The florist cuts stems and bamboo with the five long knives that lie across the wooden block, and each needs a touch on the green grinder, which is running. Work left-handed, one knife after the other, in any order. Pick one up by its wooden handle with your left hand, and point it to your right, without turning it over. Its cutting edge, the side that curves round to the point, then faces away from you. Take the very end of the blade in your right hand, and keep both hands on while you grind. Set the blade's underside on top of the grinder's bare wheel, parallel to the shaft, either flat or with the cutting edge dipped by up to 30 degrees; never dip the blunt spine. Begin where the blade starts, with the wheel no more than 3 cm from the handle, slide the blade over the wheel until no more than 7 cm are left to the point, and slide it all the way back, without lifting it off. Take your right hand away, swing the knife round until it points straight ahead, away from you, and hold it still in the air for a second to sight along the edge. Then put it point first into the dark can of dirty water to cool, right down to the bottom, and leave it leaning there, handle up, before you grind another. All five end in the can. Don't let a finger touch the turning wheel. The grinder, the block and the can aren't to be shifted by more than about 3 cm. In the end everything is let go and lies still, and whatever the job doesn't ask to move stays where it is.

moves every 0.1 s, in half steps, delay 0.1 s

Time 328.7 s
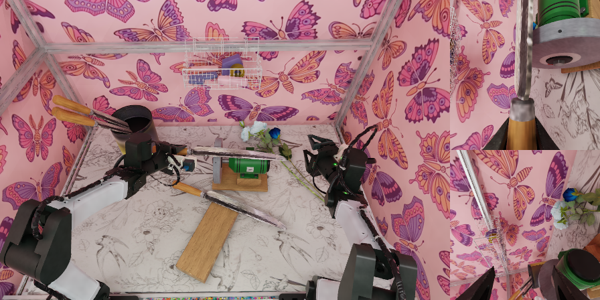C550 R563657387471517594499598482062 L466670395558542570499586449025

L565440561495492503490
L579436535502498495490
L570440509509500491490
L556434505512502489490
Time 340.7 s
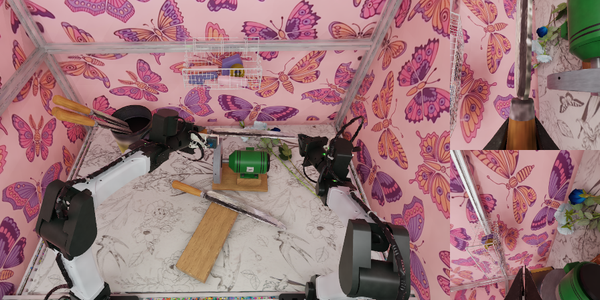C550 R559658397472517594499598482003 L481661406556544570499585447025

R500524504 L502526499
R502542508500498500498 L502546499
R504558507 L503560501500498500490
R506562503 L505562502
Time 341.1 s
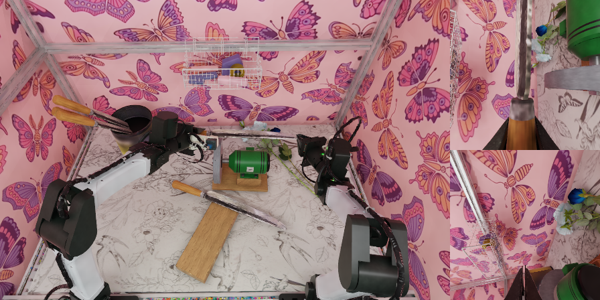C550 R558661399471517594500598482003 L480664406556544571500585447025

R507560501501500502498 L507560501
R508534498 L508534503
R506514495 L507514501
R505502493 L507502501
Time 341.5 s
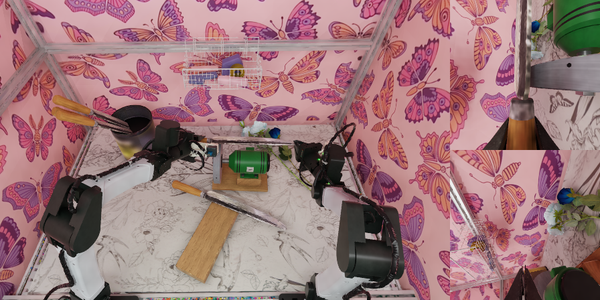C550 R558669400470519594500598480003 L480673406555545570500584446025

R504502491 L507502501
R504506491 L508506498
R503508489 L507508496
R504508491 L505508497
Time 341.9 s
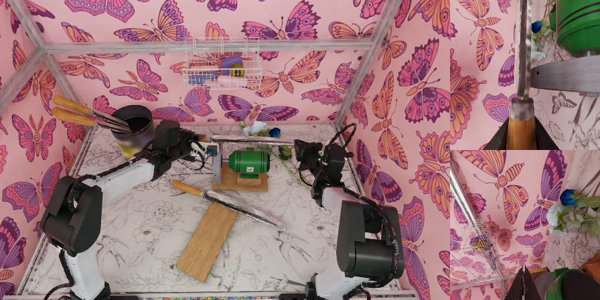C550 R559669400470517594500598482003 L480672406555544571500585447025

R503506494 L505508497
R503502496 L504504500
hold
hold
